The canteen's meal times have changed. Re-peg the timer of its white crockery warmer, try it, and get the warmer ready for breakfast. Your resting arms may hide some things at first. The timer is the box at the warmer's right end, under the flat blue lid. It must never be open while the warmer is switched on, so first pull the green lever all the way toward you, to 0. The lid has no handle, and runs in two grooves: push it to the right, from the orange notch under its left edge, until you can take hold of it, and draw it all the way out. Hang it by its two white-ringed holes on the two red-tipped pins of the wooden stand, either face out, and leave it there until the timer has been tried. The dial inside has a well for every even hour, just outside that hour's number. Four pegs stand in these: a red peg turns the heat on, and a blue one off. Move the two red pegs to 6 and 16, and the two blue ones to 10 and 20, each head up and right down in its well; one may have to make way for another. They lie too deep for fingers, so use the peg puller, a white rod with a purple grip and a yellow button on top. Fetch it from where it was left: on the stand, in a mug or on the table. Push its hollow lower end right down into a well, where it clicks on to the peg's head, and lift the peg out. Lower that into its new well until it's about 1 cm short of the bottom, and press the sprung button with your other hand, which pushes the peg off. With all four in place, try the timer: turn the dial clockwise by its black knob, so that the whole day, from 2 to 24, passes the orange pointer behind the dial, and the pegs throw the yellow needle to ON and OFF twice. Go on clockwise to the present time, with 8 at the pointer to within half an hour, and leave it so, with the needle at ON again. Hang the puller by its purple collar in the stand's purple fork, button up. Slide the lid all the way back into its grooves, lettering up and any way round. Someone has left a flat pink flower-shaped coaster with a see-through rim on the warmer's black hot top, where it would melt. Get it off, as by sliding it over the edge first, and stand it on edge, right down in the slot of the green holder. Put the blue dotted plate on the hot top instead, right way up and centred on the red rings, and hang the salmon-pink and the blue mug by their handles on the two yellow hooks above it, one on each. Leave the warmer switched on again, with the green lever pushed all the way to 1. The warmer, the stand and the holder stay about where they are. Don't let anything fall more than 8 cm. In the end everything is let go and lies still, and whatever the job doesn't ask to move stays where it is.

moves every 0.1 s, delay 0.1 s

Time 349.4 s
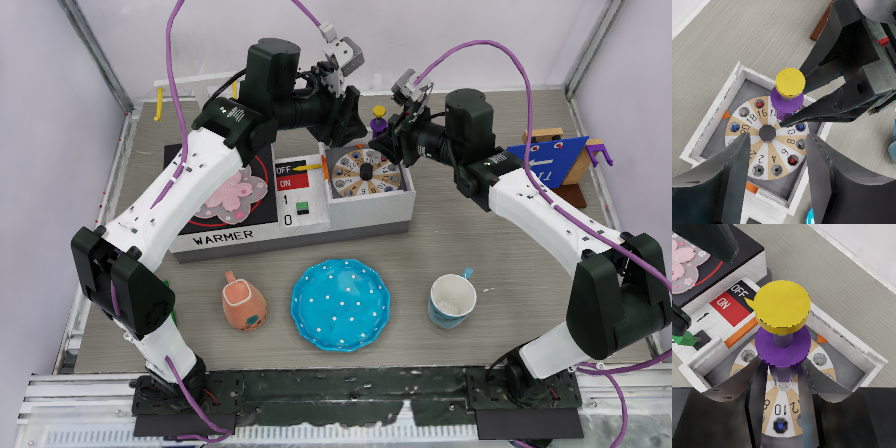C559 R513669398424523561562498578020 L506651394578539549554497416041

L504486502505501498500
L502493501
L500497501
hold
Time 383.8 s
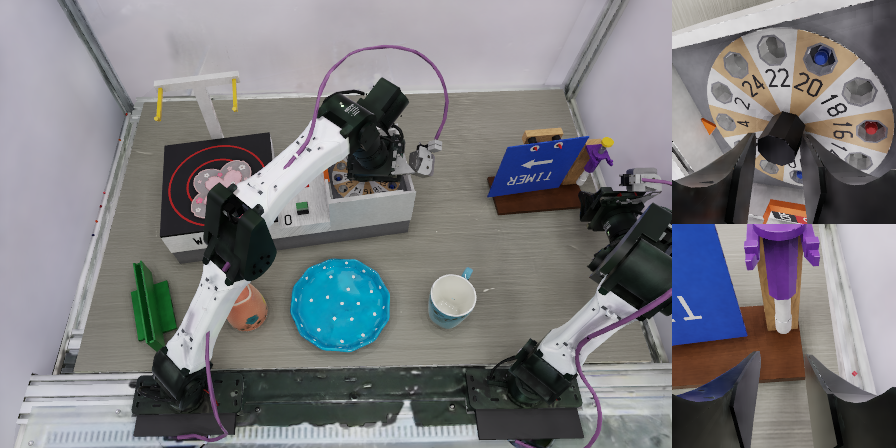C559 R628711393500512599600501500031 L511700401527593526467535412032

L498502501515576531490
L498502502512568527490
L498502502509548518490
L500501501506531511490
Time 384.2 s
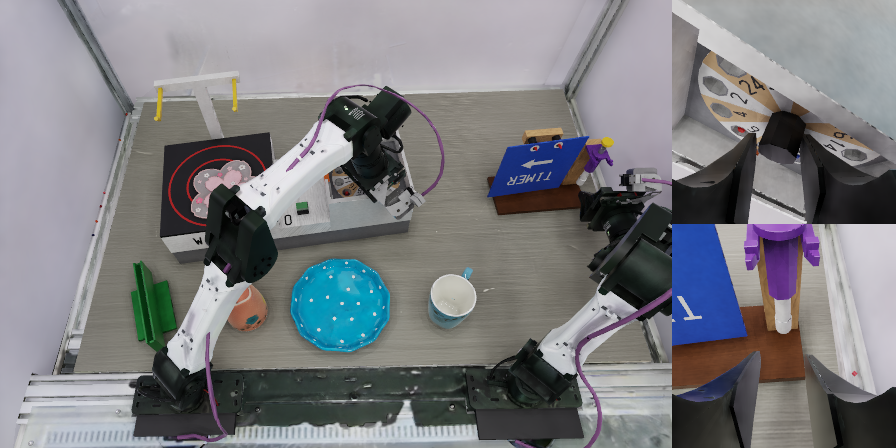C559 R628711393500512599600501500031 L511700400519596522415527454031

L501501501504518506490
L501501501502510503490
L500501501502507502490
L501501501502505501490
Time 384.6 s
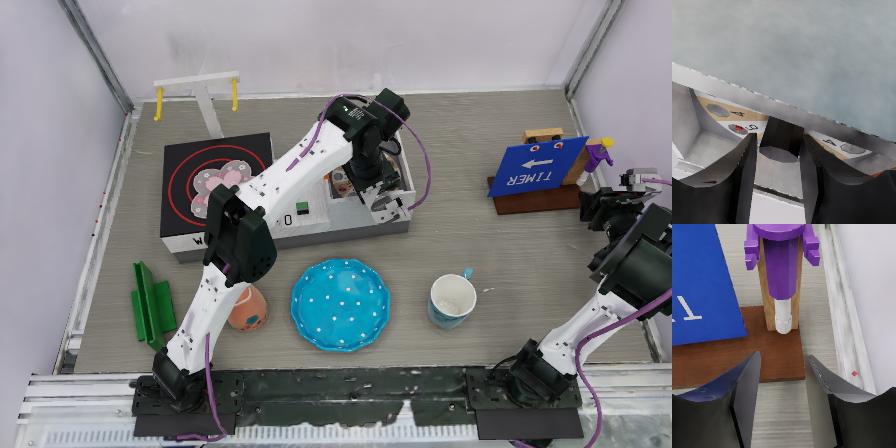C559 R628711393500512599600501500031 L511700400517596521409524465030

L501501501501504501490
hold
hold
hold
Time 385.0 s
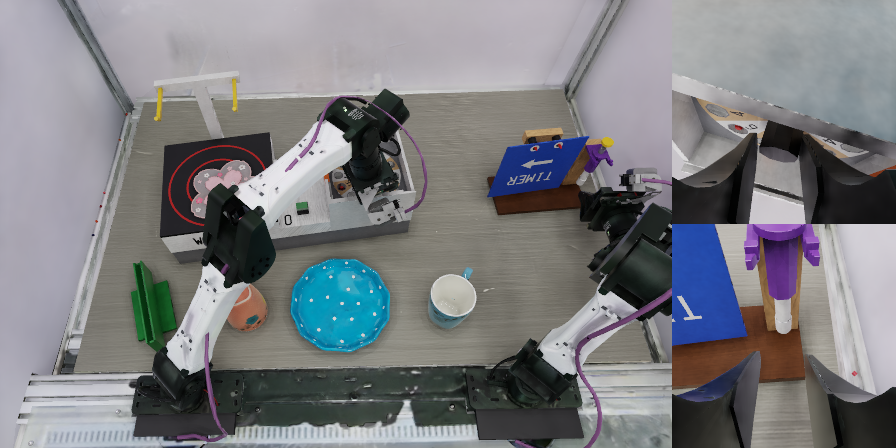C559 R628711393500512599600501500031 L511700400517596522408523469030

hold
L501500501500499499522
L501501501500499499522
L500501501500499499519
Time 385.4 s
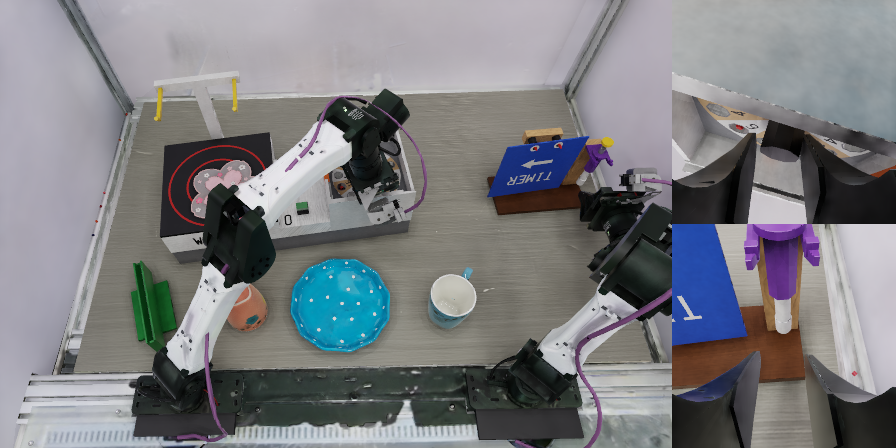C559 R628711393500512599600501500031 L512699402518595524408525470049

L496503496
L494504494497499502500
L494503494497499502500
L495501495497499502500
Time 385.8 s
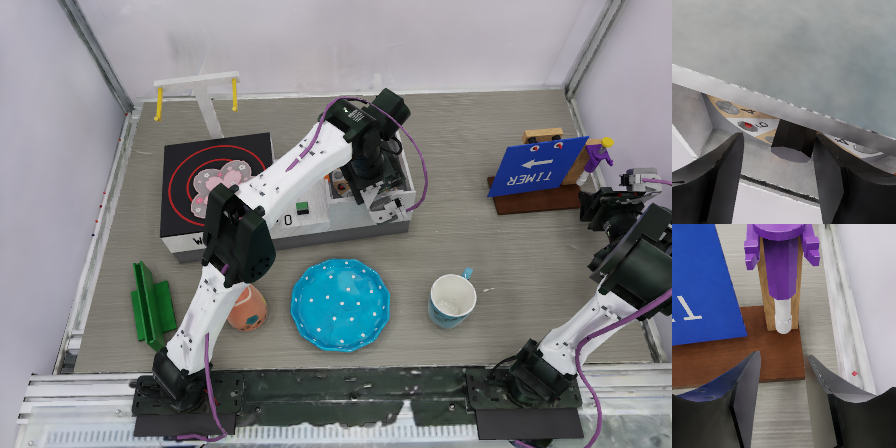C559 R628711393500512599600501500031 L512700402519595524408526471051

L495501495497499502500
L496501496
L498499498498487496500
L501497501498474491500
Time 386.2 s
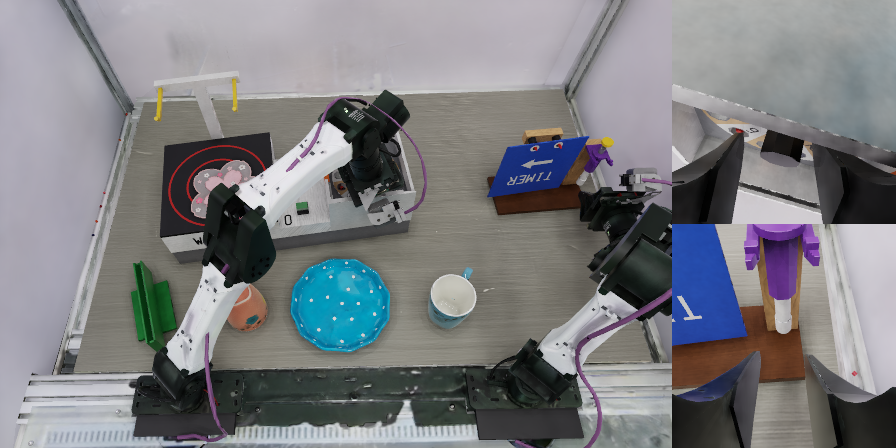C559 R628711393500512599600501500031 L511701401516596521408523469051

L502496502496455483500
L503496502494441477500
L505496503492432472500
L507497504491427468500
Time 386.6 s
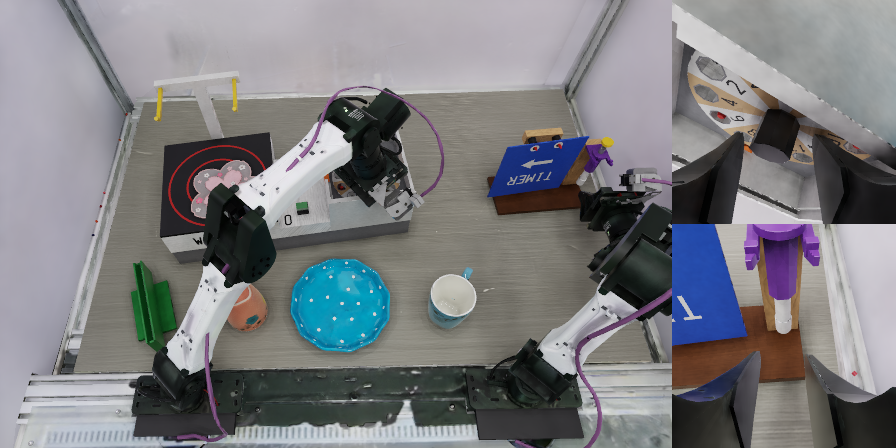C559 R628711393500512599600501500031 L509700400519595525435531431051

L508498504489426466500
L509499504488425465500
L510500503485426463500
L513501500483426462500
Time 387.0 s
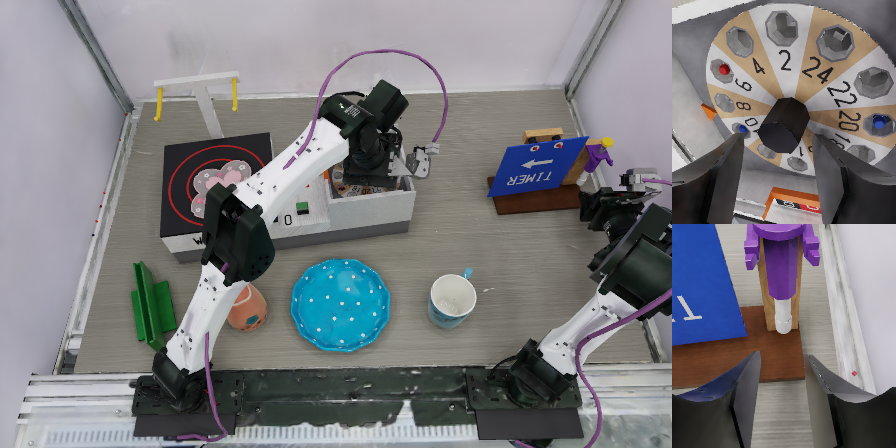C559 R628711393500512599600501500031 L508699402523591533503534406051

L515501499480427462500
L517501498479428461500
L517500500478428463500
L515499503478428464500
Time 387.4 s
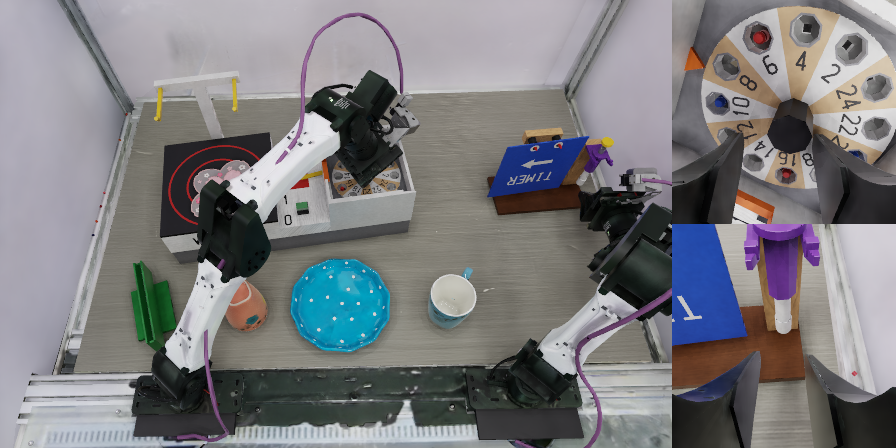C559 R628711393500512599600501500031 L508700400527590534569507428051

L513498505477427467500
L512497506476427468500
L511498503474426471500
L510500499472426473500
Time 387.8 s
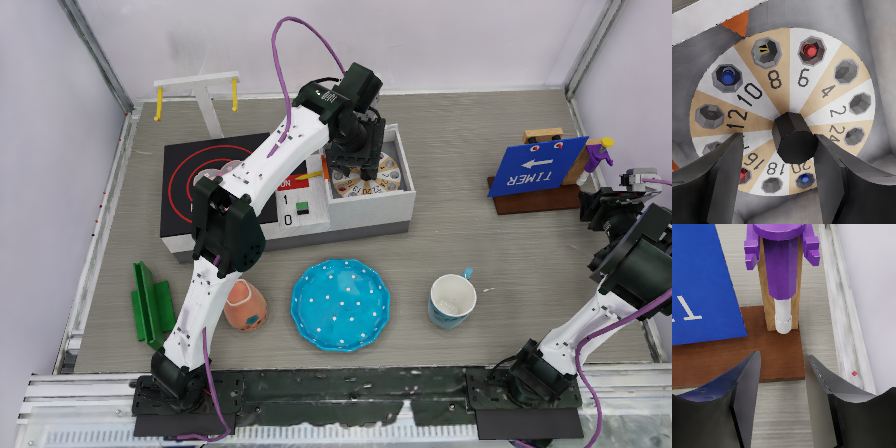C559 R628711393500512599600501500031 L509700403527590535596475491051

L509502496471426475500
L507503495471426478500
L505503496474433482500
L503503495476440485500
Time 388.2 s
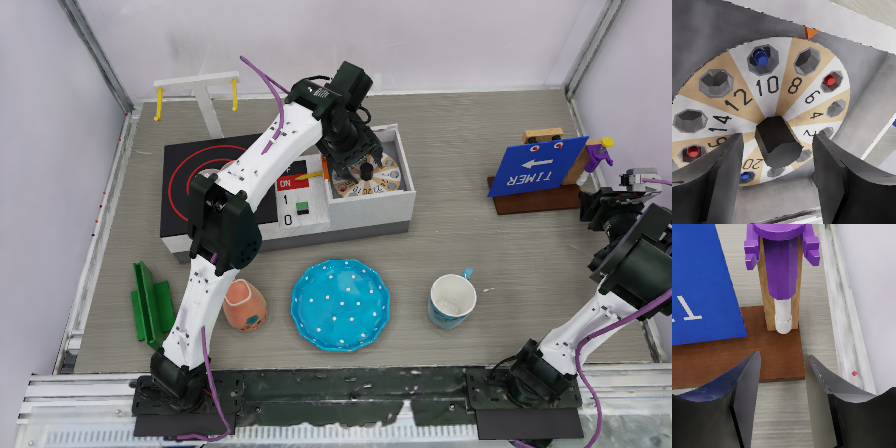C559 R628711393500512599600501500031 L510700403523592530571463559051

L502502495483459490500
L502501497490475494500
L503500498495487497500
L503500498498493498500
